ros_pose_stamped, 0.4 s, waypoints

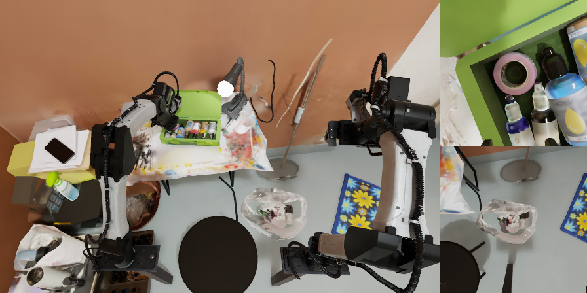R 274 -361 312, 47 -1 -88, -4 -100 -1, 94. L 522 229 77, 39 1 -92, -42 -89 -19, 35. Camera -136 -17 855, 57 2 -82, 2 -100 -2
right_pose: {position: {x: 0.2744, y: -0.3613, z: 0.3122}, orientation: {x: 0.970, y: -0.019, z: 0.244, w: 0.001}}
right_gripper: {position: 0.0940}
left_pose: {position: {x: 0.5220, y: 0.2289, z: 0.0775}, orientation: {x: -0.951, y: 0.233, z: -0.194, w: 0.051}}
left_gripper: {position: 0.0353}

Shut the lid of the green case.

right_pose: {position: {x: 0.2743, y: -0.3612, z: 0.3124}, orientation: {x: 0.970, y: -0.019, z: 0.244, w: 0.001}}
left_pose: {position: {x: 0.5294, y: 0.2281, z: 0.1159}, orientation: {x: -0.931, y: 0.268, z: -0.234, w: 0.080}}
left_gripper: {position: 0.0375}
